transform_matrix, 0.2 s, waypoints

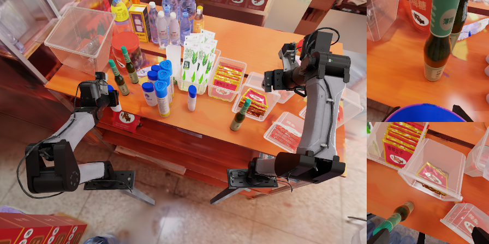R 274 -350 306, 49 1 -87, 3 -100 0, 92. L 367 318 133, 81 -3 -59, -3 -100 2, 57. Camera -158 -9 859, 45 -1 -89, -1 -100 0
right matrix: 0.874 0.026 0.485 0.274 0.024 -1.000 0.010 -0.350 0.486 0.003 -0.874 0.306; gripper: 0.092
left matrix: 0.587 -0.026 0.810 0.367 0.002 -0.999 -0.033 0.318 0.810 0.021 -0.586 0.133; gripper: 0.057

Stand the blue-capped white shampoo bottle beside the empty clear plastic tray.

right matrix: 0.874 0.026 0.485 0.274 0.025 -1.000 0.010 -0.350 0.486 0.003 -0.874 0.306
left matrix: 0.498 0.023 0.867 0.394 0.018 -1.000 0.016 0.346 0.867 0.007 -0.498 0.162; gripper: 0.052
